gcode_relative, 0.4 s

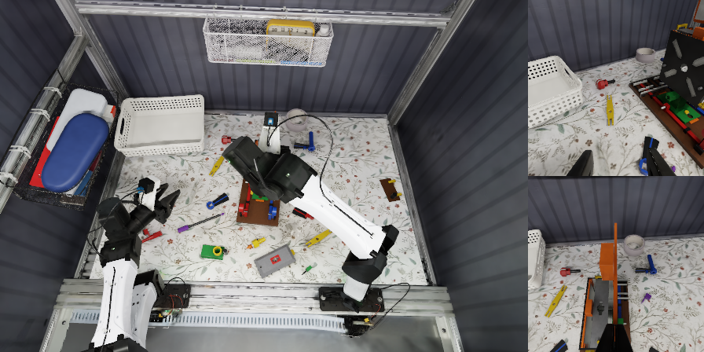R 327 -36 367, 85 -9 -51, -10 -99 1, 3. L 273 260 202, 84 -49 -24, -51 -86 0, 42. Camera -100 -15 981, 48 -1 -88, 2 -100 2

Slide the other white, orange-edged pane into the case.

T1 G91 G1 X-2.5 Y1.2 Z-6.2 A0.4 B-0.5 C0.5 S0.0
T2 G91 G1 X0.0 Y0.0 Z0.0 A0.0 B0.0 C0.0 S42.4
